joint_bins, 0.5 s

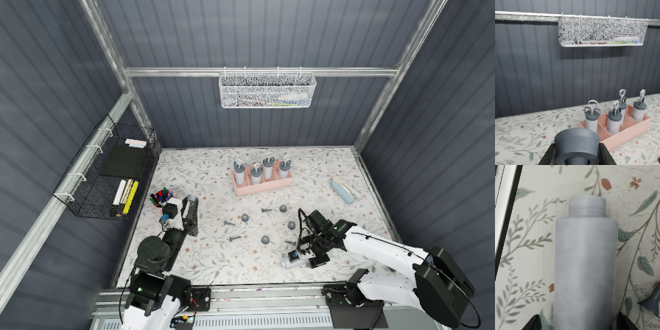R joints 38 69 32 -43 -16 -70, 128 -149 38, -4 32 -95, 95 31 6, 60. L joints -16 13 28 -12 -1 0, 214 243 321, 96 -28 7, -28 -96 1, 31. Camera -127 74 900, 64 -1 -77, -2 -100 0

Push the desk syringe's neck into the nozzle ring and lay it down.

131 131 124 136 129 133 164 128 128 128 128 128 128 54
